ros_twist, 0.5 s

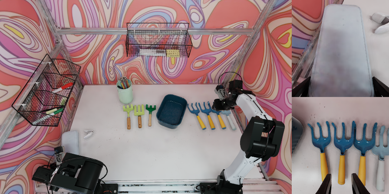R 423 -367 138, 40 10 -91, 10 -99 -6, 33. L 152 487 26, 72 21 -67, 29 -96 2, 95. Camera -123 67 899, 64 -1 -77, -1 -100 0

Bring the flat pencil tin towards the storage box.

right_twist: {linear: {x: 0.000, y: 0.000, z: -0.001}, angular: {x: 0.00, y: -0.02, z: 0.00}}
right_gripper: {position: 0.096}
left_twist: {linear: {x: -0.001, y: -0.003, z: 0.006}, angular: {x: -0.02, y: 0.00, z: -0.01}}
left_gripper: {position: 0.051}
